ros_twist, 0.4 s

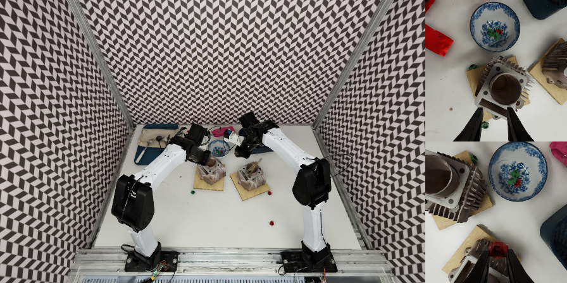R 424 -55 147, 20 32 -93, 87 -49 2, 19. L 385 107 155, 37 -26 -89, -40 -91 11, 32. Camera -115 61 899, 63 1 -78, 0 -100 -1

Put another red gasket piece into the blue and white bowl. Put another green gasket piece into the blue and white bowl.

right_twist: {linear: {x: 0.166, y: 0.133, z: -0.147}, angular: {x: 0.21, y: -0.10, z: -0.31}}
right_gripper: {position: 0.002}
left_twist: {linear: {x: -0.201, y: 0.108, z: -0.144}, angular: {x: 0.22, y: -0.09, z: 0.19}}
left_gripper: {position: 0.036}
